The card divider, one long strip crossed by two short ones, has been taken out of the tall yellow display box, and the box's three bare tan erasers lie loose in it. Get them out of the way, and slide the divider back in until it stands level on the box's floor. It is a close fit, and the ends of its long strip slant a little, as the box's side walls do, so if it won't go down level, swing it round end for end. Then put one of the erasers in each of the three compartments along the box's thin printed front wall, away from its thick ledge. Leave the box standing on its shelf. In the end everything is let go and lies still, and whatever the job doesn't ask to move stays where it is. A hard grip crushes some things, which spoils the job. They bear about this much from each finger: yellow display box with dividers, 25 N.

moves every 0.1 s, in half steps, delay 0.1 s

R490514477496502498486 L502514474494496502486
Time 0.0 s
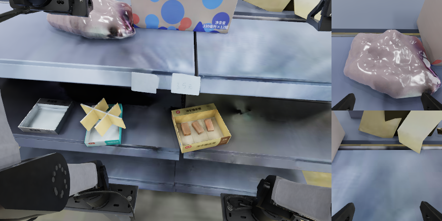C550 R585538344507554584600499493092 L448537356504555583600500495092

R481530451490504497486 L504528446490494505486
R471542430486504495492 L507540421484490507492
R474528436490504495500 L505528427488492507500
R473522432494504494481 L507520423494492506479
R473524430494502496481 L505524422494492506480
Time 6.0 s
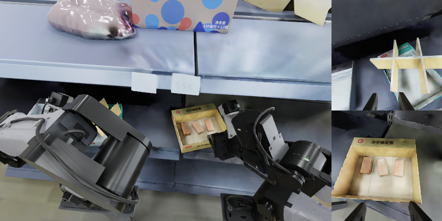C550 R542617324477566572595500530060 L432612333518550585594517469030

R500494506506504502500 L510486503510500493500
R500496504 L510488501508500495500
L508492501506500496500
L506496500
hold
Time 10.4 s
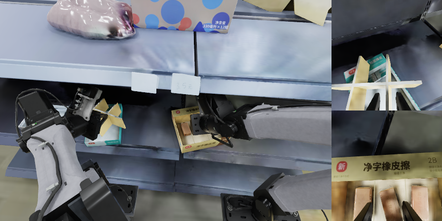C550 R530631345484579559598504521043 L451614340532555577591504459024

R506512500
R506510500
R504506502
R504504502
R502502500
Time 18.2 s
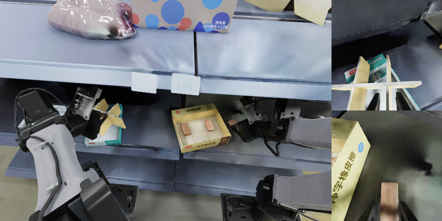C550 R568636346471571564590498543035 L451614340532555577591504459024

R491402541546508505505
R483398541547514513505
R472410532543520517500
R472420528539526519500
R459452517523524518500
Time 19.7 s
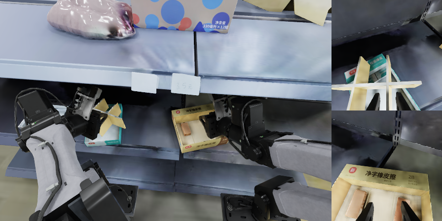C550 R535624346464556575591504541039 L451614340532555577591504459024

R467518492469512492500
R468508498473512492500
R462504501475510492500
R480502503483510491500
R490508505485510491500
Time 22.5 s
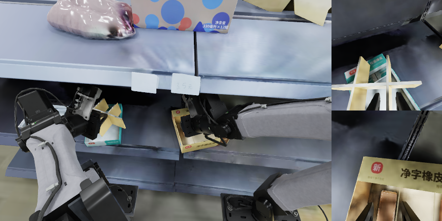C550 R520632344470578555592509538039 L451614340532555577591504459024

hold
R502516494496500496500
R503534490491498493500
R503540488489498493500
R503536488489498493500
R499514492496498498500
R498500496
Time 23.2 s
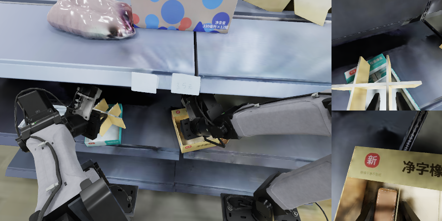C550 R521637343473582551592507538039 L451614340532555577591504459024

R498498498500498500477
R498498498500498500477
R498500496500498502487
R498500496500498502493
R498500496500498502494
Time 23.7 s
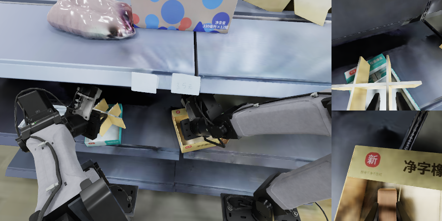C550 R521637342473582551592507538023 L451614340532555577591504459024

R498500496500498502494
R501484490506498506504
R505468482513498509500
R509442487525500514500
R512424499535502516500
R520422505543504515500
R528426504549504515500
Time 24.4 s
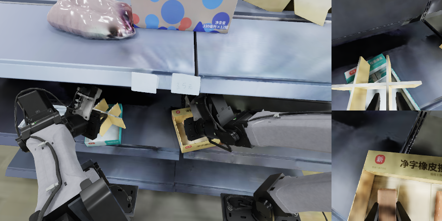C550 R522628341467574559592509539023 L451614340532555577591504459024

R548442501551502511500
R560450500553502508500
R567456508549500507500
R567456516545496507500
R566458524536496504500
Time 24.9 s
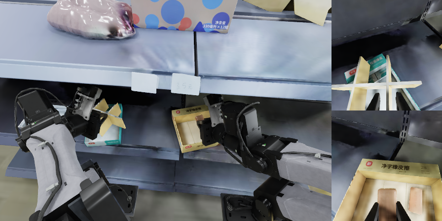C550 R533621339466553577593505538023 L451614340532555577591504459024

R564462526530496500500
R556468524524496496500
R557486518514498495500
R559500512507498491500
R555506508503496492500
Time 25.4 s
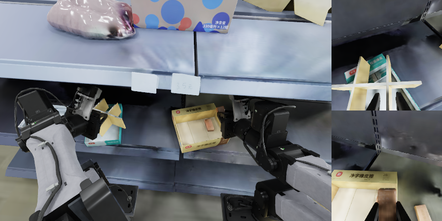C550 R550616345473544586596501529023 L451614340532555577591504459024

R557512506497496490500
R559520508493496490500
R561518510491498491500
R561518514489496491500
R561514518489494491500
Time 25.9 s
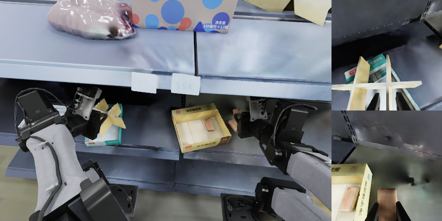C550 R566621347483551584598498521023 L451614340532555577591504459024

R563516520487494489500
R539508515493492492500
R533516514492490495500
R531524512490492497500
R539530513488496499500
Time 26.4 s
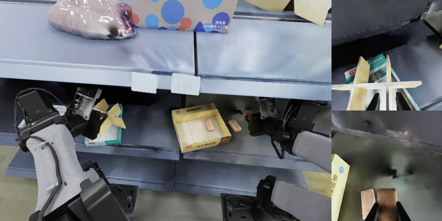C550 R578627349488561578598497518023 L451614340532555577591504459024

R533524512492496499500
R523514510496494498500
R515512511498494500500
R509510509498494502500
R505512508498494502500
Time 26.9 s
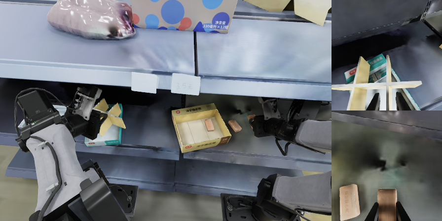C550 R584633349489569572599498517023 L451614340532555577591504459024

R505508510500496502500
R505508510500496502500
R507508510500496502500
R507502512
R509498513
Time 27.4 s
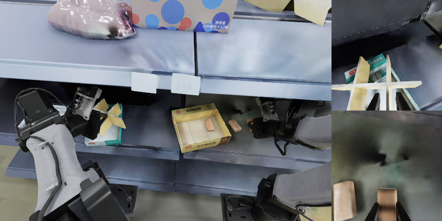C550 R584637349488572568599501517023 L451614340532555577591504459024

R507496514504496500500
R507492514506496500500
R507492514506498500500
R505492510506498500500
R505492510506498500500
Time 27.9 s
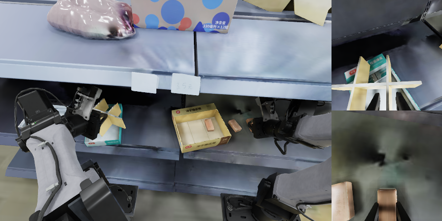C550 R585638349487573567599502517023 L451614340532555577591504459024

R505494510506498500500
R505494510506498500500
R503494510506496500500
R501492508
R500494504
hold
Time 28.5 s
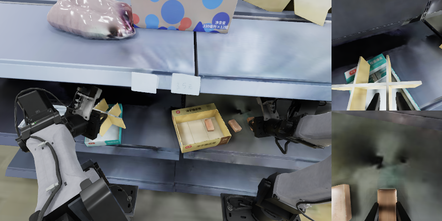C550 R585637351487571569598501518023 L451614340532555577591504459024

hold
hold
hold
hold
R500502500498502500514
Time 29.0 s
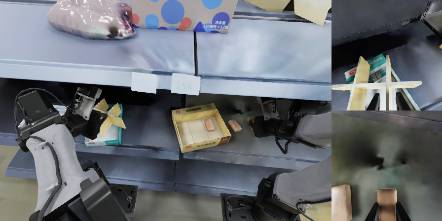C550 R585637351486571569598501519023 L451614340532555577591504459024

R500502500498502500512
R500502500498502500508
hold
hold
hold
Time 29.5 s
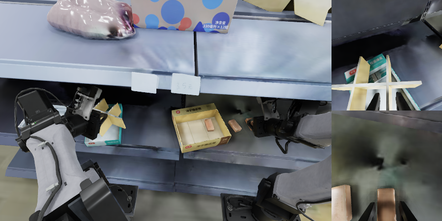C550 R585637351486571570598501519034 L451614340532555577591504459024

R500484494506502498500
R497466490514502493500
R502444498523508486500
R504434504529514484500
R472440506530520492505
R440440506532522500505
R422448499530518506500
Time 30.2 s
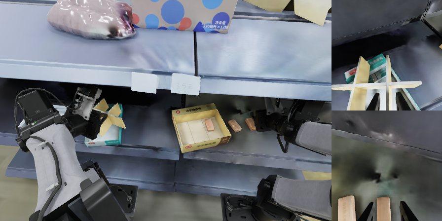C550 R583625353494559581598490515037 L451614340532555577591504459023

R432454497529520508500
R448464496525522508500
R447482488517520509500
R445492482513518507500
R457498481510518505500
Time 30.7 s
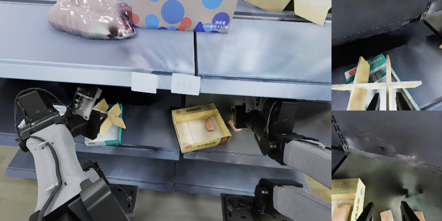C550 R563617353491546588599491514038 L451614340532555577591504459023

R459502483504516504500
R457502485500516502500
R457502489498514500500
R459518483486516497500
R464532478478518494500
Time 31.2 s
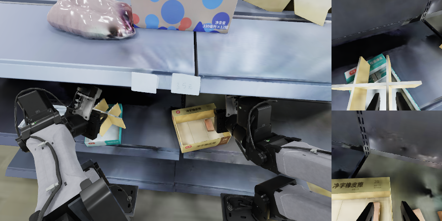C550 R548618350488546588598493517038 L451614340532555577591504459023

R474534476476518494500
R486546475465520492500
R494550476459522491500
R501550492454520495500
R510552501452522501500
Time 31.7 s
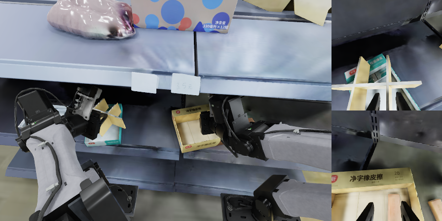C550 R538623348492562578599494515038 L451614340532555577591504459023

R522556495458518499500
R525558482466512496500
R524556472472508494500
R520546475478506494500
R519534481483506493500
